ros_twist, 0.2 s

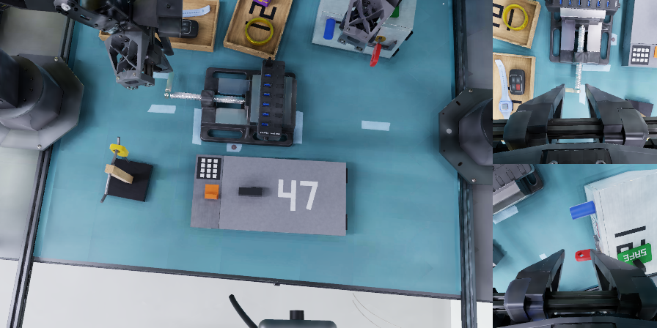R 141 -162 158, 2 -2 -100, 92 -38 3, 34. L 41 164 183, 4 -42 -91, -100 -8 -1, 25. Camera -250 14 790, 20 1 -98, 8 -100 1

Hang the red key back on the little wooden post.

right_twist: {linear: {x: -0.008, y: -0.024, z: -0.004}, angular: {x: -0.11, y: -0.03, z: 0.73}}
right_gripper: {position: 0.024}
left_twist: {linear: {x: 0.000, y: 0.000, z: 0.000}, angular: {x: 0.00, y: 0.00, z: 0.00}}
left_gripper: {position: 0.024}
